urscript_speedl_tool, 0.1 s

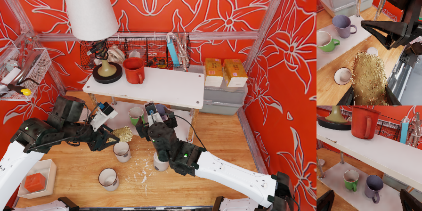R -23 547 416, -25 19 95, 94 -20 28, 94. L -161 557 329, 67 68 30, 57 -22 -79, 42. Camera 882, -1 76 64, 100 1 0

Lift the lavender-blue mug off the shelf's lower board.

speedl(in_tool([-0.151, 0.010, 0.001, -0.13, -0.07, 0.05]), a=5) # right
rq_move(0) # right
speedl(in_tool([0.000, 0.000, 0.000, 0.00, 0.00, 0.00]), a=5) # left
rq_move(168) # left
